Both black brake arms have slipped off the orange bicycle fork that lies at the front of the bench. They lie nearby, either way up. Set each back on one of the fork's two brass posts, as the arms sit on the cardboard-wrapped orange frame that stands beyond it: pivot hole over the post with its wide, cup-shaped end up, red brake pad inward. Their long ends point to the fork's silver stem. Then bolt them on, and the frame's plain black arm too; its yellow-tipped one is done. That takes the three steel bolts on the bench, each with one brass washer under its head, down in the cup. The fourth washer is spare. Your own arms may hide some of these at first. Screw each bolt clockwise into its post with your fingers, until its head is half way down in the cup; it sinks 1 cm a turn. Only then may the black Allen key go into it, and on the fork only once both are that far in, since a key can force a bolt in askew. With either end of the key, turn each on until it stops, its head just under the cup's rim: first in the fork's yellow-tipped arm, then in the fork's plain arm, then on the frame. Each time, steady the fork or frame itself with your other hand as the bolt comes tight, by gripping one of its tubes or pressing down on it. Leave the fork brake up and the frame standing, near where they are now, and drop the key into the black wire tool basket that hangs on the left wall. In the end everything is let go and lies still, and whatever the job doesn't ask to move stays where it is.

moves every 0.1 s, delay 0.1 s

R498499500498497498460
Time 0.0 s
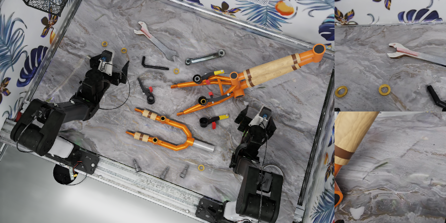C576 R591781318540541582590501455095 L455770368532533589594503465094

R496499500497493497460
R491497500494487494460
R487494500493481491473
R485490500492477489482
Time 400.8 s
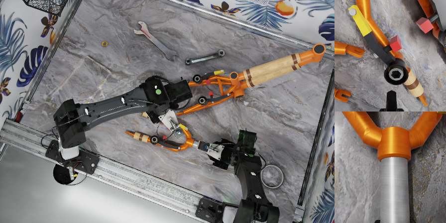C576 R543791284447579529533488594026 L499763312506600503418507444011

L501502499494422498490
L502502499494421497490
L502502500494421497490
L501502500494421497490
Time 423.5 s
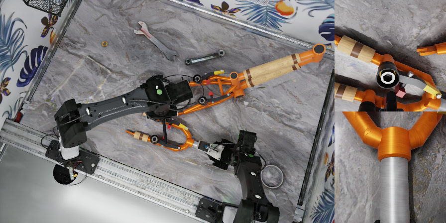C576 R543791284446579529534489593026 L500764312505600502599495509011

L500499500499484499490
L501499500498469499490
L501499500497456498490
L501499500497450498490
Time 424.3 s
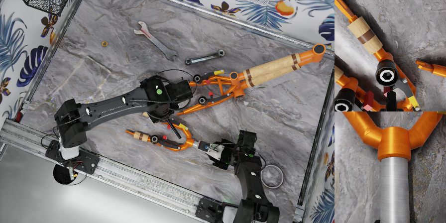C576 R543791284446579529534489593026 L500764312505600502584494554011

L500500499499497500490
hold
hold
L498498493500501499490
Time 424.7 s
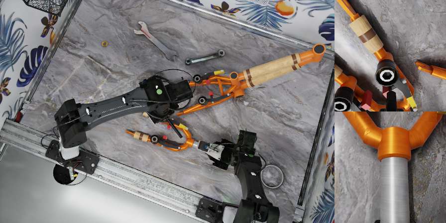C576 R543791284446579529534489593026 L500764312505600502581494558011

L495495487500502498490
L490491476501506496490
L486490466501509494490
L486490462501511493490
L489491465501510493490
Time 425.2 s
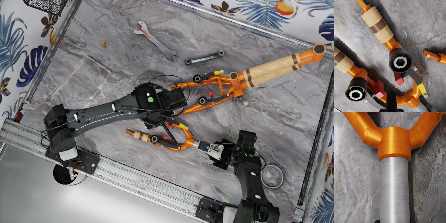C576 R543791284446579529534489593026 L496760305510599503584490553011

L494496475501508495490
L495502479500507497490
L496506482500506499490
L496507483500505500490
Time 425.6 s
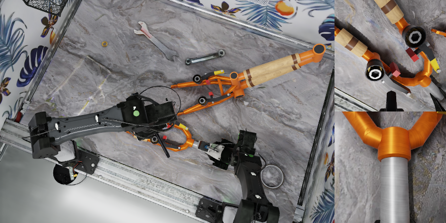C576 R543791284446579529534489593026 L492756296515599504588485545011

L498505488500504499490
L500509494500502501490
L501513497499501502490
L502516498499501504490
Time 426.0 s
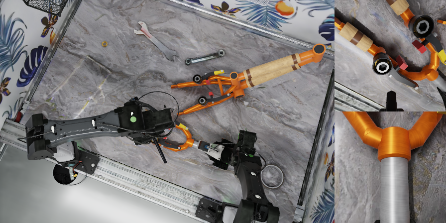C576 R543791284446579529535489593026 L491756293516599503589484542011

L501519498499501505490
L502521497499501506490
L502523497499501506490
L501521497499501506490
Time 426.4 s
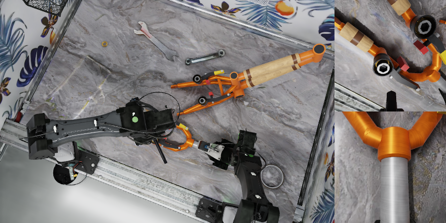C576 R543791284446579529535489593026 L492757292514599503590486541011

L501517499499500505490
L501515499499500504490
L501513499499500503490
L501513499
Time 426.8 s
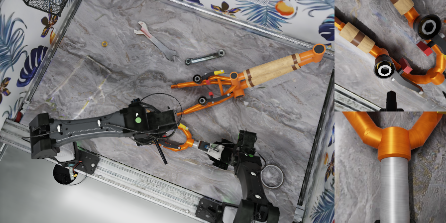C576 R543791284446579529535489593026 L492759292513599502590488541011

L501512499
L501513499499500503490
L500513499499500503490
L500513499499500503490
L500513499499500503490
L500513499499500503490
L500513499499500503490
L500511499
L501507499
L501503499
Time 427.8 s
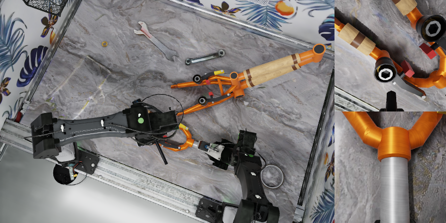C576 R543791284446579529535489593026 L492761292511599502590489541011

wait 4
L499504499500503502490
L499506500500505503490
L499510500500508504490
L499511501500509505490
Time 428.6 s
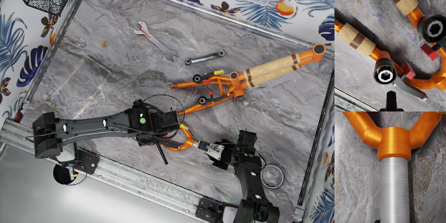C576 R543791284446579529535489593026 L492763292509600502591491540011

L499510501500509504490
L499509501500507504490
L499507501500506503490
L499508501499504504490
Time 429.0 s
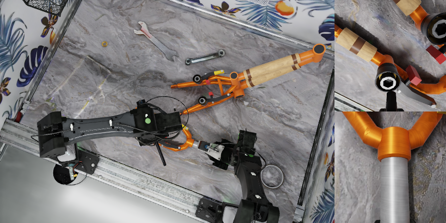C576 R543791284446579529535489593026 L492767292505600501594495535011

L499508501499503504490
L499505500499503503490
hold
L499498500
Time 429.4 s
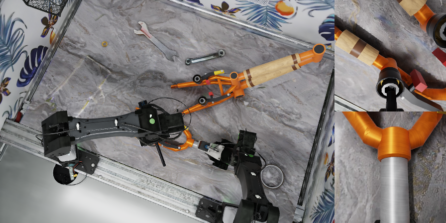C576 R543791284446579529535490593026 L492769292502600500594499533011

L499498501
L499498501
L499498501
L499498500
L499498500
L499498500
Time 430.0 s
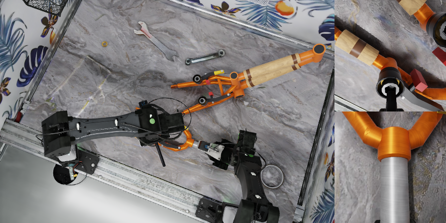C576 R543791284446579529535490593026 L492769292501600499595499532011

L499498501
L499498501
L499498500
L499498500
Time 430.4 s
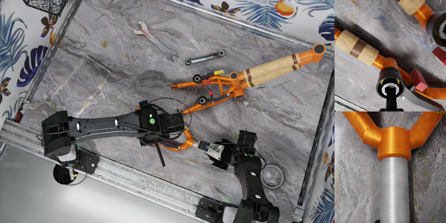C576 R543791284446579529535490593026 L492769292501600499595499532011

L499499500
hold
L499501500500500501490
L499503500500500502490
L499505500
L499506500500500503490
L499506500
L499506501500500503490
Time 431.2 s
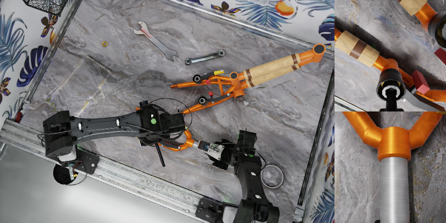C576 R543791284446579529535490593026 L492770292500600499595500532011

L499506501
L499507501
L499506501
L499507501
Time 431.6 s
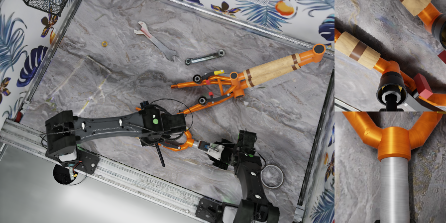C576 R543791284446579529535490593026 L492772292498600499595502532011

L499506501
L499506501
L499506501
L499506501
L499505500
L499505500
L499505500
L499504501
L499504501
L499504500
L499504500
L499504500
L499504501
L499504501
L499504501
L499503500
L499502500
L499503500500522501490
L500503501500543500490
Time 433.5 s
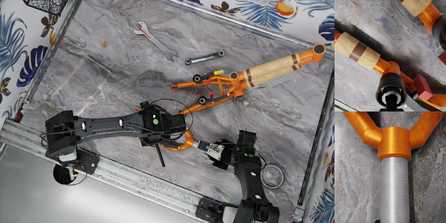C576 R543791284446579529535490593026 L492773292498600499595502530011

L500503501500561500490
L500503501500570500490
L500503500500574500490
L500503500500576500490
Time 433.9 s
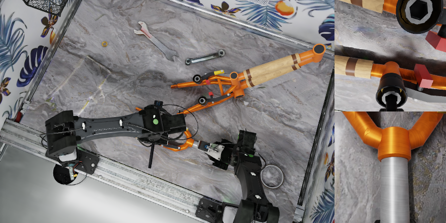C576 R543791284446579529535490593026 L492773292498600499597502477011

L500503500500577500490
L499503500500578501490
L499503500499579501490
L499503500499579501490
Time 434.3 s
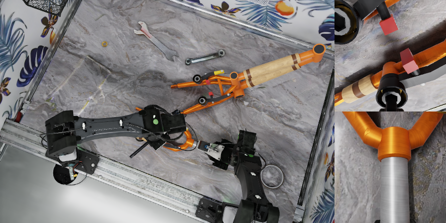C576 R543791284446579529535490593026 L492773292498600499565501424011

L499503500499579500490
L500503499499579500490
L499503499499579500490
L499503499500579501490
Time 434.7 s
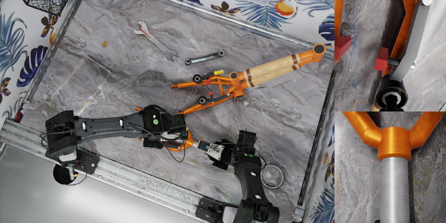C576 R543791284446579529535490593026 L492773291499600499486499401011

L498503499500579501490
L499503499500579501490
L499503500500579500490
L499503500500579500490
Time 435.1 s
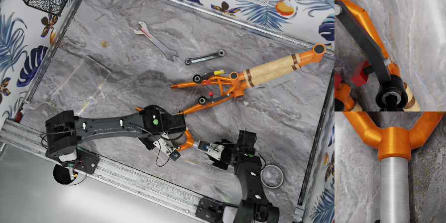C576 R543791284446579529535490593026 L492774291499600499422499437011

L499503501500579500490
L498503501500579500490
L498503501500560501490
L499503500500542501490
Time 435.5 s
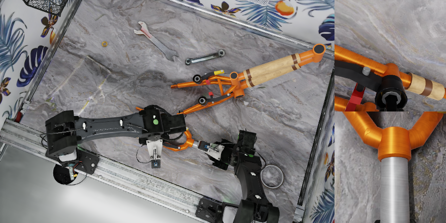C576 R543791284446579529536490593026 L492774292499600499400499498011

L499503500500527501490
R500499502502498499500 L499503500500520501490
R500499502502498499500 L499503500500516501490
R500499502502498499500 L500503499500514501490
